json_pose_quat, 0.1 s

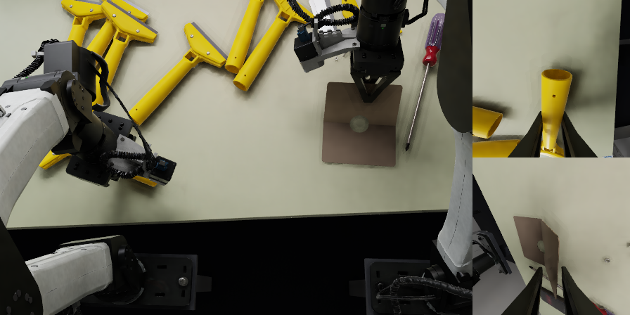R 293 -135 47, -43 0 -90, 90 -6 -43, 28. L 179 256 20, -2 -2 -100, -95 30 2, 25. Camera -4 -1 697, 27 10 -96, 3 -100 -9
{"right": {"position": [0.293, -0.135, 0.047], "rotation": [0.151, -0.711, -0.667, 0.164], "gripper": 0.028}, "left": {"position": [0.179, 0.256, 0.020], "rotation": [0.015, 0.591, -0.806, -0.001], "gripper": 0.025}}

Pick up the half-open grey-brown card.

{"right": {"position": [0.290, -0.130, 0.040], "rotation": [0.163, -0.711, -0.665, 0.160]}, "left": {"position": [0.186, 0.260, 0.018], "rotation": [0.006, 0.598, -0.802, 0.000], "gripper": 0.000}}
